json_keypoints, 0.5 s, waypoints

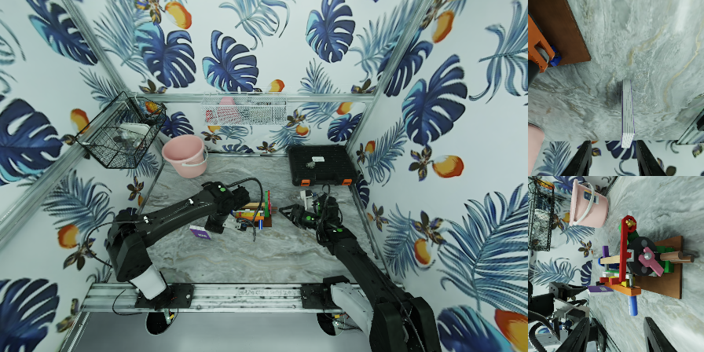R 272 -148 164, 47 79 -39, 6 -47 -88, 50. L 235 136 136, 11 36 -93, -99 16 -5, 41. Camera -56 -61 808, 63 0 -78, 0 -100 0
{"right": {"points": [215.8, -243.0, 210.5, 269.7, -131.4, 194.5, 274.2, -164.6, 132.7]}, "left": {"points": [222.0, 92.4, 246.8, 204.5, 140.6, 134.0, 265.0, 130.6, 137.1]}}

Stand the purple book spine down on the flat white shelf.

{"right": {"points": [215.9, -243.0, 210.7, 269.8, -131.2, 195.2, 274.6, -164.5, 133.0]}, "left": {"points": [208.3, 103.1, 237.1, 190.5, 165.1, 131.2, 251.9, 154.0, 132.8]}}
